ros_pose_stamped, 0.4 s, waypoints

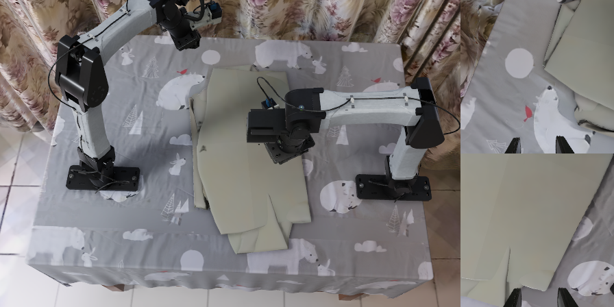R 16 -85 181, 16 3 -99, 46 -89 5, 28. L 349 161 181, 27 -28 -92, -89 -43 -13, 28. Camera -446 19 1151, 42 2 -91, 4 -100 -1
right_pose: {position: {x: 0.0165, y: -0.0854, z: 0.1811}, orientation: {x: 0.968, y: 0.237, z: 0.081, w: 0.007}}
right_gripper: {position: 0.0284}
left_pose: {position: {x: 0.3485, y: 0.1605, z: 0.1808}, orientation: {x: 0.824, y: -0.531, z: 0.194, w: 0.046}}
left_gripper: {position: 0.0279}

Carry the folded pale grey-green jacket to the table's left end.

right_pose: {position: {x: -0.1218, y: -0.0017, z: 0.1363}, orientation: {x: 0.952, y: 0.305, z: 0.021, w: -0.011}}
right_gripper: {position: 0.0285}
left_pose: {position: {x: 0.3763, y: 0.0498, z: 0.1354}, orientation: {x: 0.683, y: -0.703, z: 0.183, w: 0.071}}
left_gripper: {position: 0.0277}
